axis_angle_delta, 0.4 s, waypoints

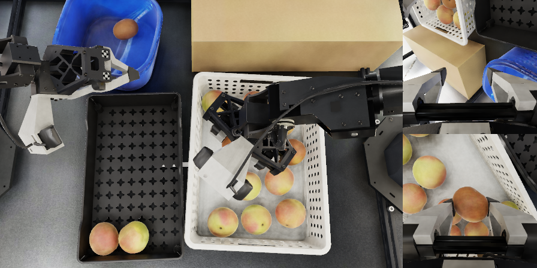R 19 -76 105, 1 16 -99, 63 77 13, 41. L 119 118 184, 24 -70 -67, 18 71 -68, 61. Camera -127 -1 691, 28 -3 -96, -1 -100 2

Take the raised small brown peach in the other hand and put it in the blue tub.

right position: -0.9 1.6 3.8; rotation: 0.61 0.23 -0.76 24.1; gripper: 3.4
left position: -7.1 -2.5 1.4; rotation: -0.87 0.36 -0.35 16.1; gripper: 6.0
